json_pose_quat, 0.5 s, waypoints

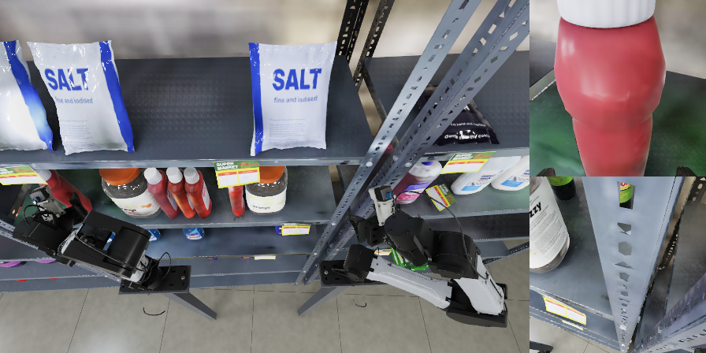R 108 -300 607, 77 30 -57, 35 -93 -2, 80. L 210 576 528, 88 39 -26, 41 -91 0, 70. Camera -189 -9 1302, 52 -3 -86, -4 -100 2
{"right": {"position": [0.108, -0.300, 0.607], "rotation": [0.092, -0.871, -0.156, -0.457], "gripper": 0.080}, "left": {"position": [0.210, 0.576, 0.528], "rotation": [0.125, -0.777, -0.166, -0.595], "gripper": 0.070}}

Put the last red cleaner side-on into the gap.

{"right": {"rotation": [0.092, -0.871, -0.156, -0.458]}, "left": {"position": [0.245, 0.593, 0.528], "rotation": [0.126, -0.770, -0.189, -0.596], "gripper": 0.071}}
